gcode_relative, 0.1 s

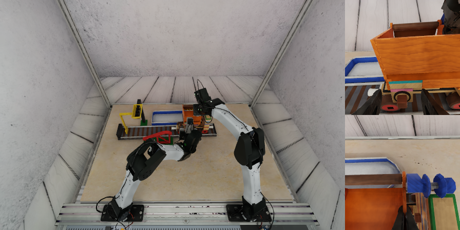R 520 -107 181, 62 2 -78, 3 -100 0, 4. L 438 -27 129, 97 3 -22, 2 -100 -6, 55. Camera -125 54 880, 66 1 -75, 0 -100 -1

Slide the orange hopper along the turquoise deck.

T1 G91 G1 X0.0 Y0.3 Z-1.0 A-0.1 B-0.8 C0.0 S0.0
T2 G91 G1 X-1.7 Y-1.5 Z7.3 A-1.0 B-0.9 C0.0 S56.4
